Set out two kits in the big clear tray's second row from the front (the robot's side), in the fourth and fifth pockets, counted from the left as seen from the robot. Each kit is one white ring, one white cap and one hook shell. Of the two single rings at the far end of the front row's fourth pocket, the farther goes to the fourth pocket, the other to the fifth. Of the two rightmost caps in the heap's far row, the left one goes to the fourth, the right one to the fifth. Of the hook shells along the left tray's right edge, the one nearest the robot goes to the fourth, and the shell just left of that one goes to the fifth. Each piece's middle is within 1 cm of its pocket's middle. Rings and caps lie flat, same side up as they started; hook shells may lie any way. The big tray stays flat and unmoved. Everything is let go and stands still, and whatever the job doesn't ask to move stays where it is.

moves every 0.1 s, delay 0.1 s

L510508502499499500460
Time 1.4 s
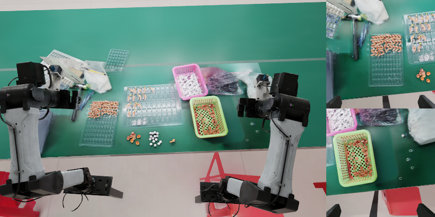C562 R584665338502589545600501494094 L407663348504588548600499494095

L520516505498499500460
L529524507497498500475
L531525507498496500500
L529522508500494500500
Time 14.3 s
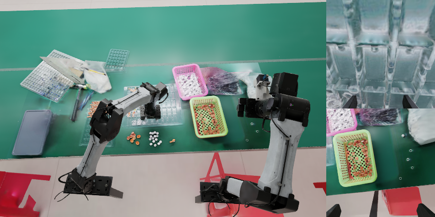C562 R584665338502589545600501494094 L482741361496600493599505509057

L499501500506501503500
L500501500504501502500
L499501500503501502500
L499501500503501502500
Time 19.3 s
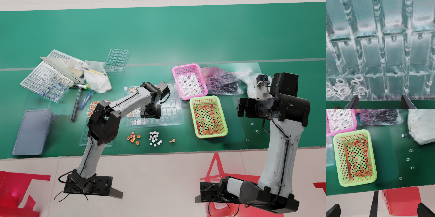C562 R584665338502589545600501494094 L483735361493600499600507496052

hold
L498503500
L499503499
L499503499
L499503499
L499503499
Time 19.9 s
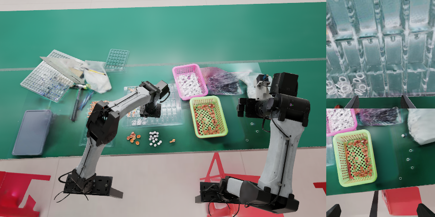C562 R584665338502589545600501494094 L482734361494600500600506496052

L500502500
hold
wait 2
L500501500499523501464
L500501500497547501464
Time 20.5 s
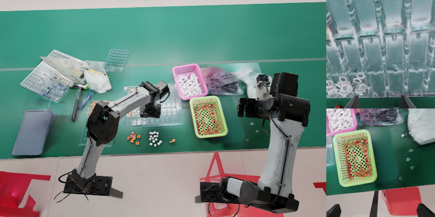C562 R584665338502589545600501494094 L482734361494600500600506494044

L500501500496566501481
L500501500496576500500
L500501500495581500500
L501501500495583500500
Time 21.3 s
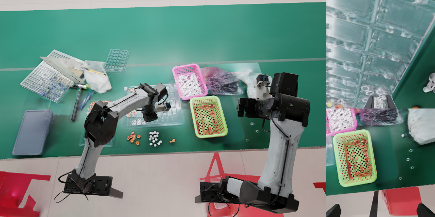C562 R584665338502589545600501494094 L478735359492600498530501404017

L497484509509520493500
L501491509507513494500
L501498506504508496500
L501502506503504497500
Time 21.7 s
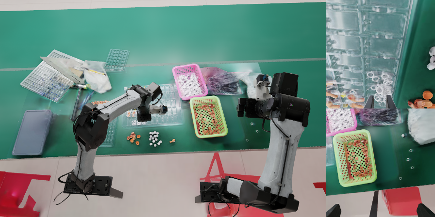C562 R584665338502589545600501494094 L475732359496600505512506401017

L499503505502502497500
L498503504502501498500
L499501504502500497500
L502498504502500497500
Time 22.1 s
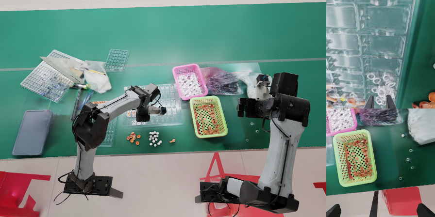C562 R584665338502589545600501494094 L474734360496600505509506401017

L504496504503501497500
L504494504503500497500
L504495503502500497500
L504494503502500497500
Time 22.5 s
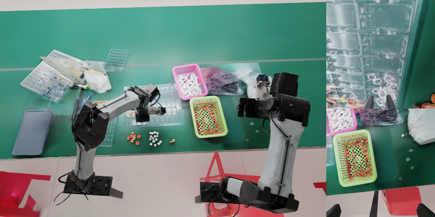C562 R584665338502589545600501494094 L473734360497600506509506401017

L503495502
L502497502
hold
hold
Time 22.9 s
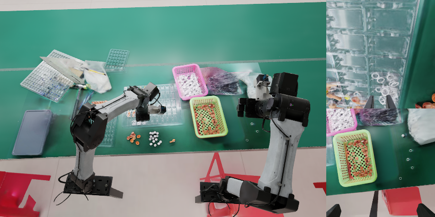C562 R584665338502589545600501494094 L474733361498600508509508401017

hold
L501501499
L501501499
L501502498
L501501498
L501501499
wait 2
L500508499
L500513500
L500515499
L501515501
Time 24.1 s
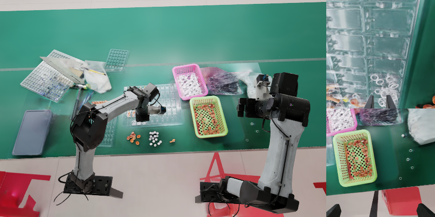C562 R584665338502589545600501494094 L474734361499600508509508401017

L501516501
L501516501
L501518500
L501519500
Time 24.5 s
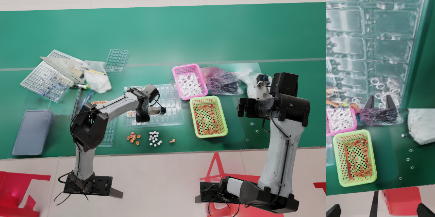C562 R584665338502589545600501494094 L474736361500600510509509401017

L500519500497500502500
L499520499497500502500
L499519499497500502500
L499516500
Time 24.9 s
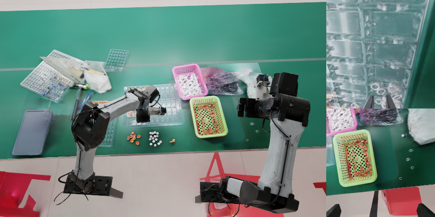C562 R584665338502589545600501494094 L475737362500600509509509401017

L498514499
L498514499498500502500
L498514499498500502500
L497514498497500502500
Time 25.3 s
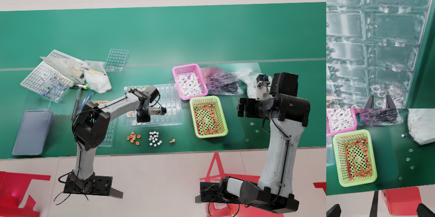C562 R584665338502589545600501494094 L475738362501600510510510401017

L497514498497500502500
L497512498497500502500
L499507499
L501503499
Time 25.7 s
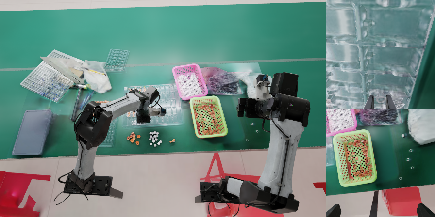C562 R584665338502589545600501494094 L474741362499600508510508401017

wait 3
L501502500
L500502501
L500503502
L500503502
L500503502500500500493
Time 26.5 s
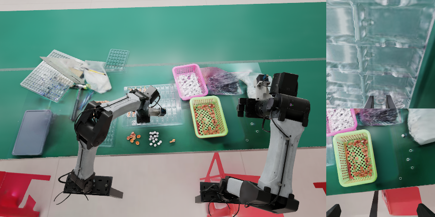C562 R584665338502589545600501494094 L474741362498600507509507401017

L500503502500500500493
L500503502
L499502503
L499502503
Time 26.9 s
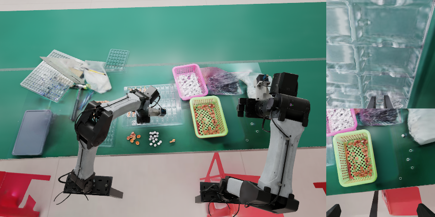C562 R584665338502589545600501494094 L474741361498600506509506401012

L499502503
L499502503
L500502503
L500501501
L500499499
L500498499
L500496499
L500493499
L499490499
L499485499
L500480499
L500476500
L500472500
L500474499
L499477498
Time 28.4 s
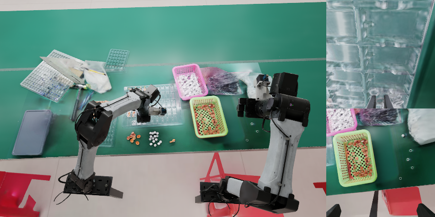C562 R584665338502589545600501494094 L475739362498600506509506401012

L498480497
L499481497
L499481498
L500481499
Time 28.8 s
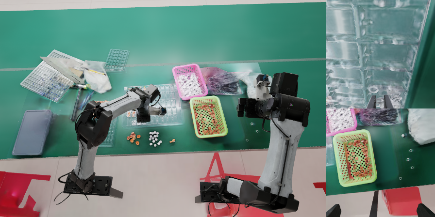C562 R584665338502589545600501494094 L474739361497600505509505401012

L501482501503500499500
L501485503503500498500
L501492502
hold
